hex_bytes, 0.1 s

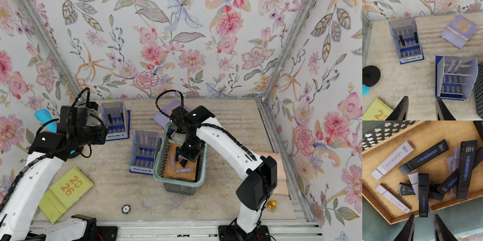R 37 685 371, -1 100 2, 55 -1 84, 25. L -315 599 435, 6 72 69, 100 0 -9, 35. Camera 884, -1 78 63, 100 1 0

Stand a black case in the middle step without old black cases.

7FC7FF805800800800BC7800800800800800800A1A
